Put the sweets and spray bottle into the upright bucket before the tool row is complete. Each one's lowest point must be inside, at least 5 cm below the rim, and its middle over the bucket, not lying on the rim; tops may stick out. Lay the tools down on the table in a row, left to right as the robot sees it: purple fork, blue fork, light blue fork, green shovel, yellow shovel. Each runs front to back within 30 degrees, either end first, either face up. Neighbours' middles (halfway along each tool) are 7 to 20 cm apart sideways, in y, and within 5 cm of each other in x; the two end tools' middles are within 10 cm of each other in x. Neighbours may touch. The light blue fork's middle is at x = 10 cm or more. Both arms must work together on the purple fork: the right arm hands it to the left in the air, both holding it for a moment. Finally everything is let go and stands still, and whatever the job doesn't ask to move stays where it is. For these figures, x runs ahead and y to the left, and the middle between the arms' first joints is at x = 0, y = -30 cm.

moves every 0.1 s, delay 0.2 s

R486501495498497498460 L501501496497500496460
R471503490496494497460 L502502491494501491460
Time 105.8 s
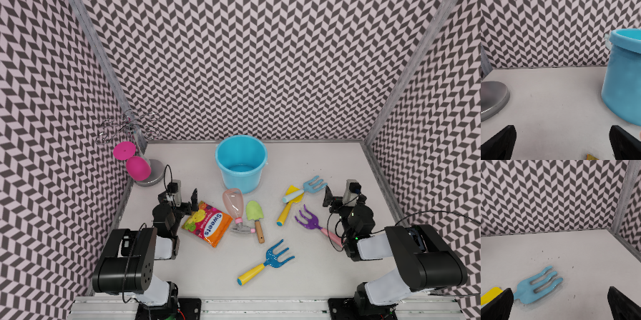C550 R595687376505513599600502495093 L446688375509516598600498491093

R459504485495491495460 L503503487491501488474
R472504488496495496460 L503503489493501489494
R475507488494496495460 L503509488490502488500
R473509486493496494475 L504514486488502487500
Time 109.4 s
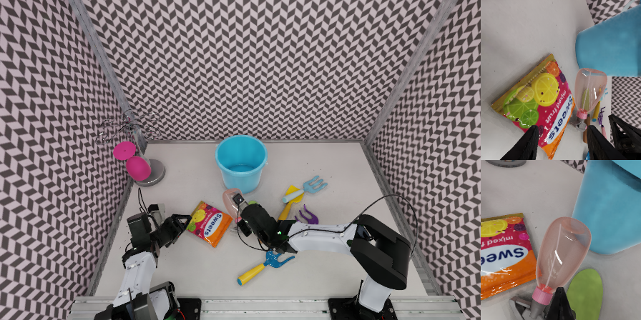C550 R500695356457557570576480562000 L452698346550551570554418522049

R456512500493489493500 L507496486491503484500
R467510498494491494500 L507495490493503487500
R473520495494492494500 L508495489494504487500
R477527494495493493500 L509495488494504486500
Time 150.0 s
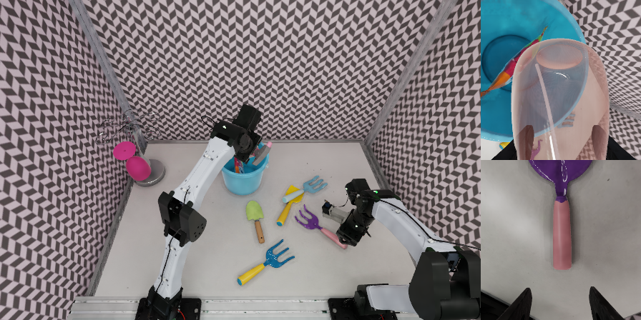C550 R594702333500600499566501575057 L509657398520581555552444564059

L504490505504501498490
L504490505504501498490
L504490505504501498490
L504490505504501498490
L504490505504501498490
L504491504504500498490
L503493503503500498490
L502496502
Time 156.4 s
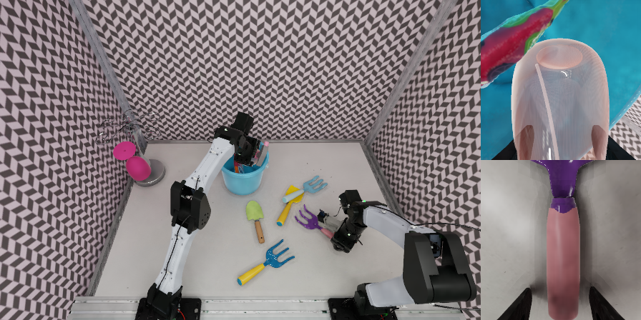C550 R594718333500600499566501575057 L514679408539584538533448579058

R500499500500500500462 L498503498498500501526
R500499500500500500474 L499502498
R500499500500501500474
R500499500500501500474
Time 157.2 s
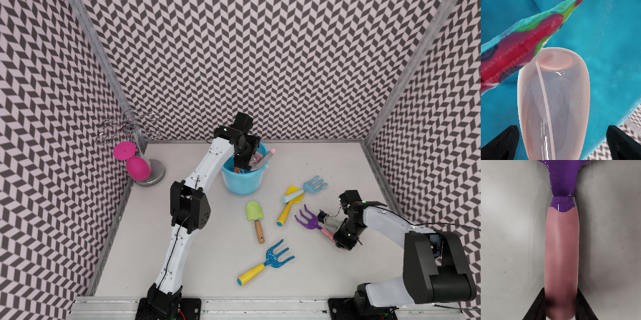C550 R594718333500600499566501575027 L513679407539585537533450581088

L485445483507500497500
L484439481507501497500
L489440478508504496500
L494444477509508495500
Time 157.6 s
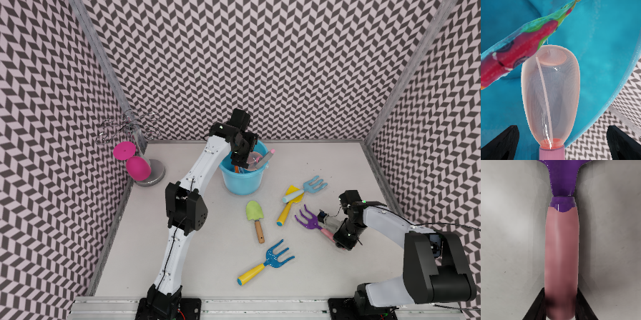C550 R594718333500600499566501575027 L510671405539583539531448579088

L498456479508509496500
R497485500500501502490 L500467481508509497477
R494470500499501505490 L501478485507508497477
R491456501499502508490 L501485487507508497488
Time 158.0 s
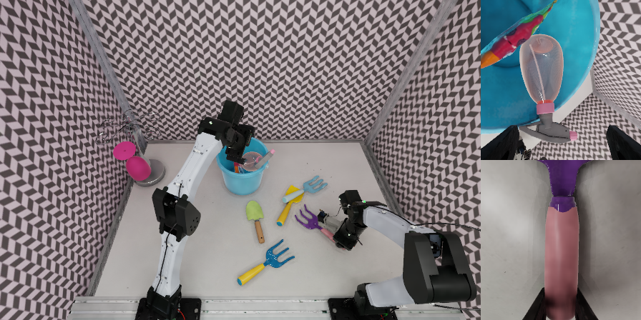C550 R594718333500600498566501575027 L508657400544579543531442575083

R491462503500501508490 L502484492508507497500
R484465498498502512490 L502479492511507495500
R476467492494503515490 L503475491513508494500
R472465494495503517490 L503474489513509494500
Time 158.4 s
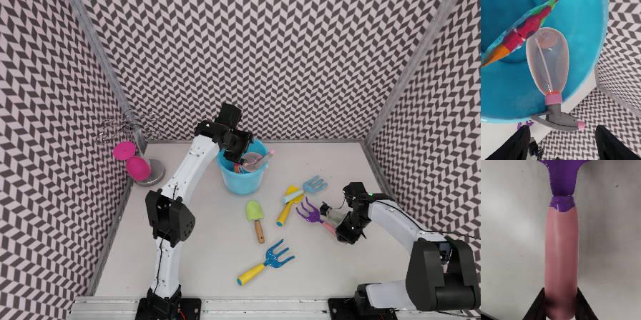C550 R593708335495600499567504574027 L508658396547578541534441573065

R466462497496505520490 L504470487516511493500
R462464495495505523490 L504471485517513492500
R466470495495504520490 L504474486515511492500
R463469495495504521490 L505472486517512491500
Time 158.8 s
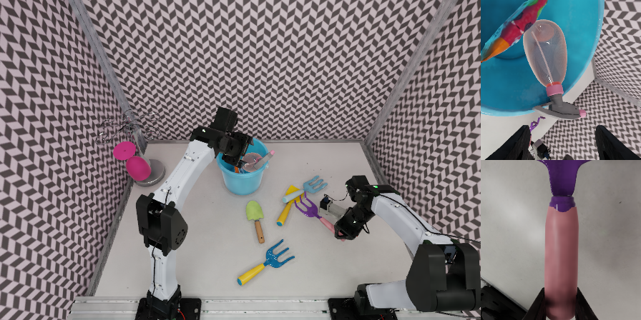C550 R586699334481598495569517570027 L508657392552574542536436568065

R460467495495504523490 L506472485518513491500
R464470497496503521490 L506475486516512492500
R462468498496504522490 L506472486518512492500
R459466497495504523490 L506471484519513491500
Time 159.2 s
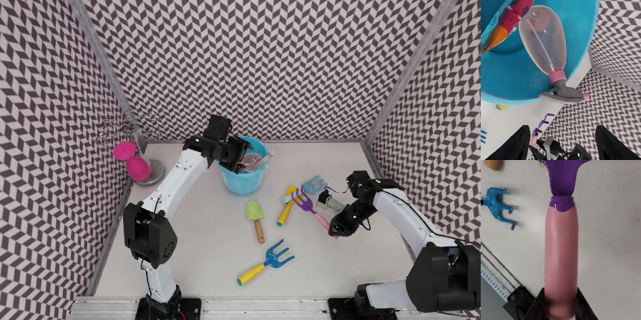C550 R578691333464593492568532566027 L507655386560568542538429560065

R463470498496504521490 L504474484517512492500
R461467499495504522490 L505471481519514491500
R459465499495505524490 L505470478521516489500
R463467500496504521490 L505474479519515490500
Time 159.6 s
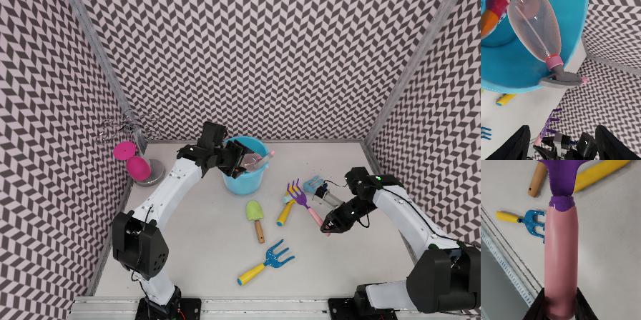C550 R568683332447584490564548560027 L508653381569559542538421548065

R462465500496504523490 L505471477520516490500
R460462500496504524490 L507469476522517489500
R465465501498504522490 L506472477520515490500
R463461502499504523490 L505472474521516489500
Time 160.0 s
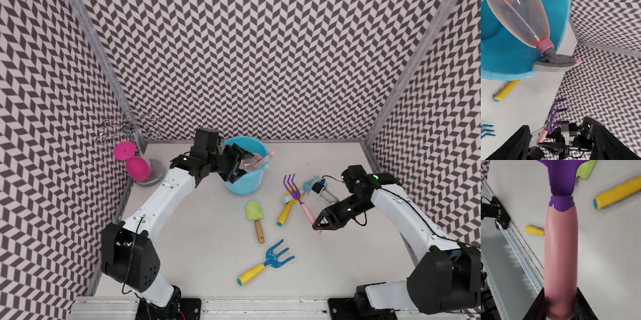C550 R560677332435575488559560554027 L508651375577550540536414537065

R461457504499505525490 L505470473523517488500
R465461503500504523490 L504473476521515490500
R463459503500504524490 L504471474522516490500
R462458503499505526490 L505470471523517489500
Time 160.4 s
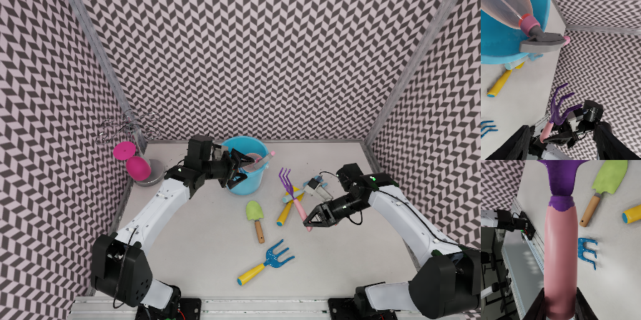C550 R550670331423562488550572548027 L508649368585539535532408523065

R466463501499503523490 L503474473521515490500
R465460502499503524490 L503474471521516489500
R463457504499504526490 L503473469523517489500
R468461503501503523490 L502476472521515490500
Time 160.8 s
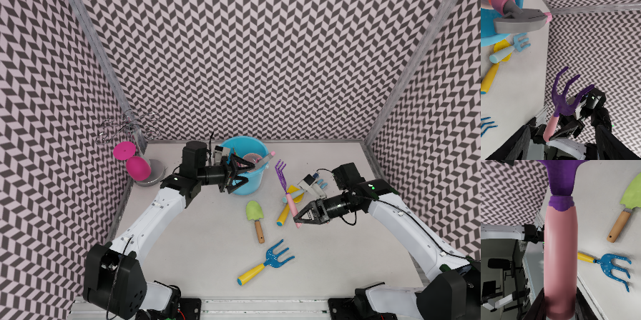C550 R541662331412547490540582541027 L509646362592528528527404508065

R468456504502503524490 L502475470522516490500
R469453506503503524490 L501475471522515490500
R469455504503502523490 L501476471521515490500
R477460504505501518490 L500479477518511492500
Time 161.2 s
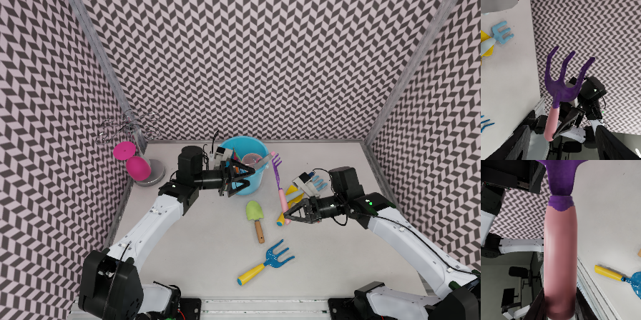C550 R531656331405530495526591532027 L510643355597516518518402493065

R482460504507501517490 L500480479517510493500
R485463503508502515490 L500482480515509493500
R485468501507502514490 L499483480515508494500
R487469501508502513490 L499484481513508494500
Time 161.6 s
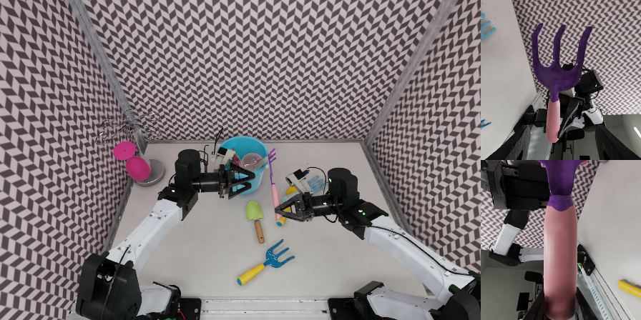C550 R526651331402518495516595528027 L510640351599510511512402484065

R489470501509502512490 L499484483512507495500
R490472501509502511490 L499485484511506495500
R491475501508502510490 L499487484510505495500
R491477501508502510490 L499488484510505495500
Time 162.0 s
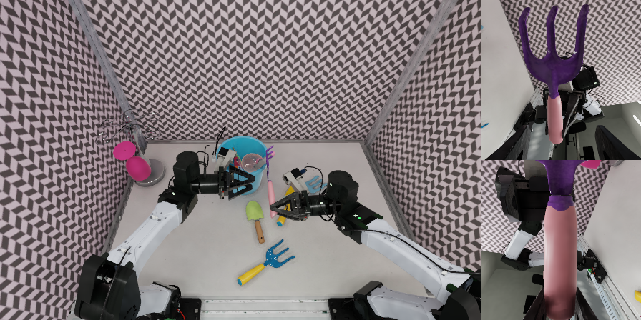C550 R522647331401511497510596526027 L510639348600506506507403477065

R492480501508502509490 L499488485510505496500
R494483501508501507490 L499487487509504496500
R496485501508501506490 L499488489508504497500
R497486501508501505490 L499490490507503498500
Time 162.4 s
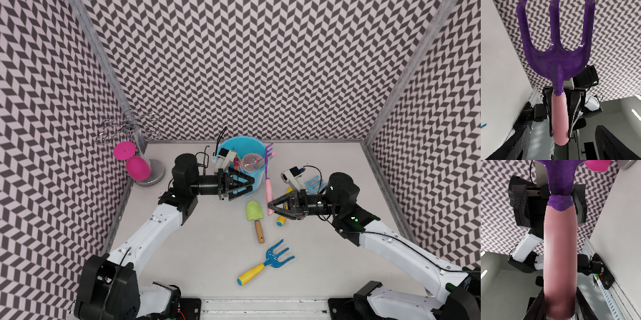C550 R520644331400506498505596526027 L510638346600503504504404474065

R497487500508501505490 L499491490507502498500
R497488500508500505490 L499491491507502498500
R498488500508500505490 L499491491506502498500
R498489499508500504490 L499491491506502498500
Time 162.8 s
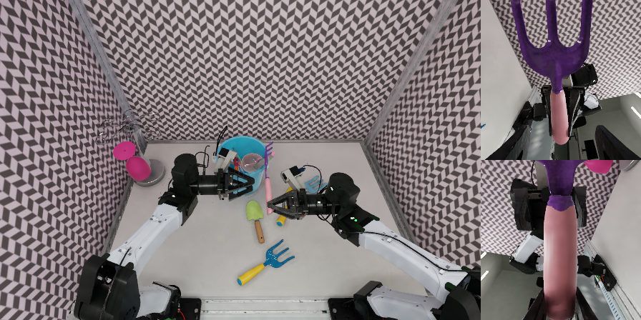C550 R520643332400505499504596526027 L510638346600502502503404473065

R498489499508500504490 L499491491506502498500
R498489499508500504490 L499491491507502498500
R498489499508500504490 L499491492507502498500
R498489499508500504490 L499492493506501498500
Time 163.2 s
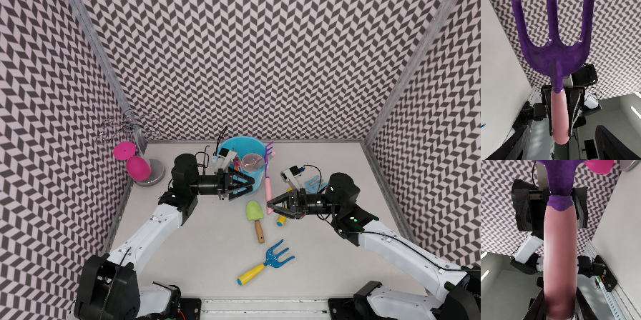C550 R520643332400504499504596526027 L510638346600502502503404472065

R498489499508500504490 L500494494505501499500
R499490499507500504490 L499495494504501499500
R499492499506500503490 L499496494504501499500
R500495500504500502490 L499496495504501499500
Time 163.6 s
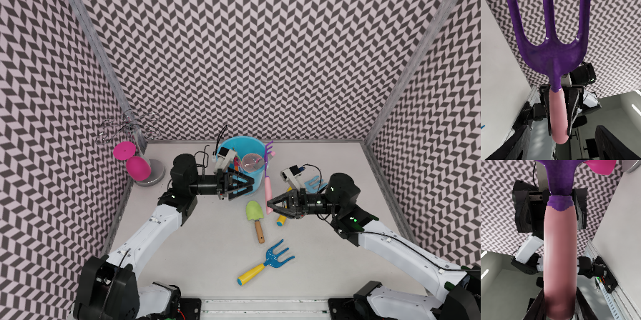C550 R519642332400503499503596528027 L510637345600501502502404470065

R500496500503500501490 L500496495504501499500
R500497500503500501490 L500496495504501499500
R500497500 L500496495504501499500
R500497500 L500496495504501499500
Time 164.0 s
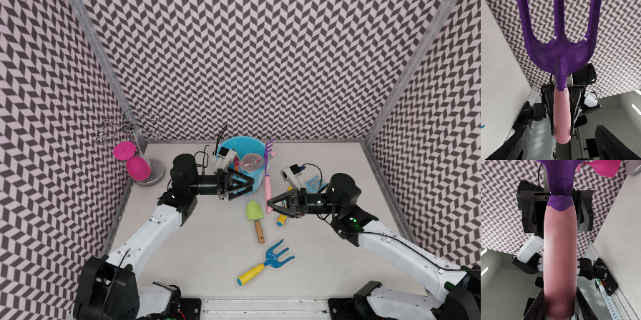C550 R519641332400502499501595530027 L510636345600501502502405470065

R500497500503500501490 L499496495504501499500
R500497500 L499496495503501499500
R500497500 L499497496
R500497500 L500498497
R500497500 L500499498
R500498500
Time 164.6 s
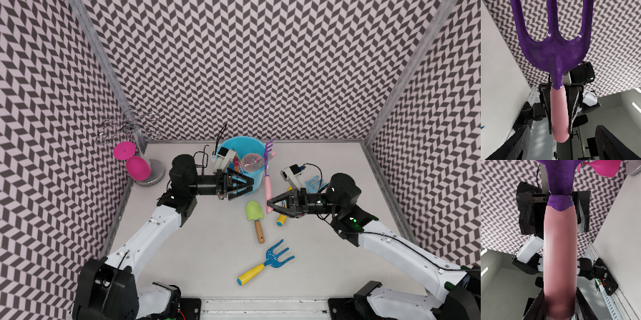C550 R519641332400502499501595530027 L510636344600501501501405469065

hold
hold
hold
hold
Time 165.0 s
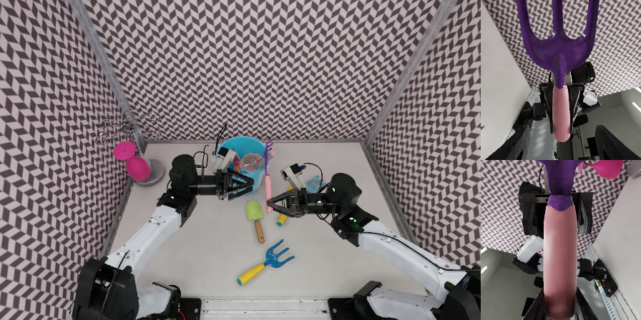C550 R519640332400501499500595532027 L510636344600501501501405468065

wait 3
L510500501
L519500501
L525500502
L526501506
L522499511500496500500
L515496512501496500500
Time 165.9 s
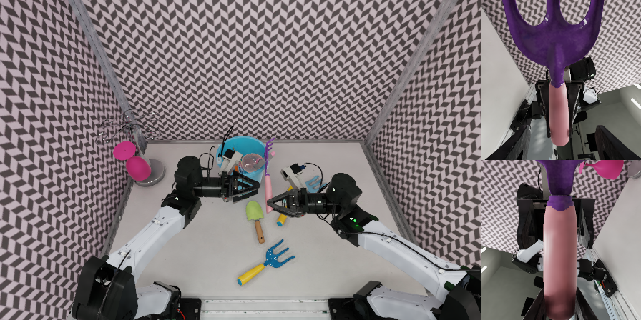C550 R519640332400501499500594533027 L514636341600501497500405468065

L512493511502496499500
L512493510502497499500
L513495508502498500500
L514495508
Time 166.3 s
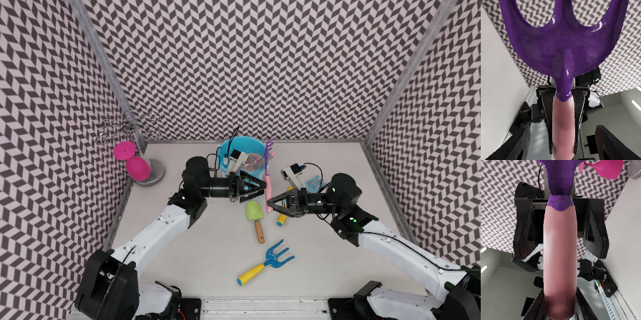C550 R519640332400501499500594533027 L519637342600501499501405469065

L513495508
L513497508
L510498508
L508498508
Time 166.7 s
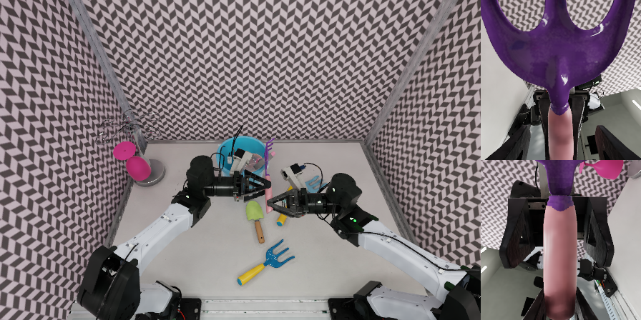C550 R519640332400501499500594533027 L522636343600501499500405468065

L506497508
L505497507
L505498506
L505498506
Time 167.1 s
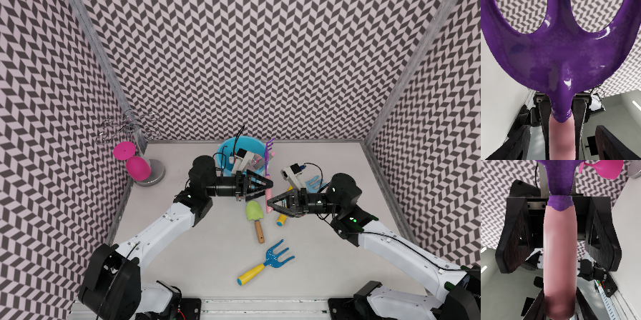C550 R519640332400501499500594533027 L523636343600501499501405468065

L505498506
L505498506
L505498506
L505498506
L504498505
L502499503
hold
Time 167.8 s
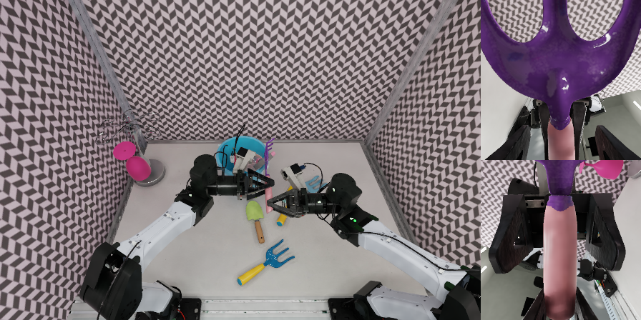C550 R519640332400501499500594533027 L524636344600501500501406467065

hold
hold
L500500501499500500460
L500501501500500500460
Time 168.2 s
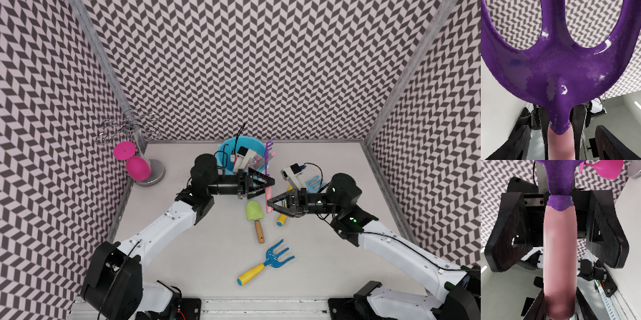C550 R519640332400501499500594533027 L524636344600501500501406467065

L500501501500500500460
L500500500500500500474
L500499500500500500478
L500500500500500500478
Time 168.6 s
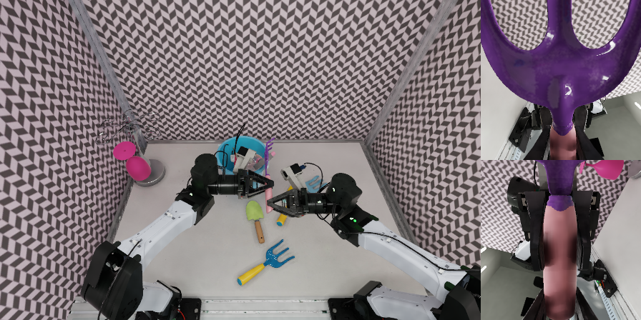C550 R519640332400501499500594533027 L524636345600501501501406467023

L500500500500500500478
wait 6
R500500500499500500532
R500500500499500500532
R500500500500500500527
hold
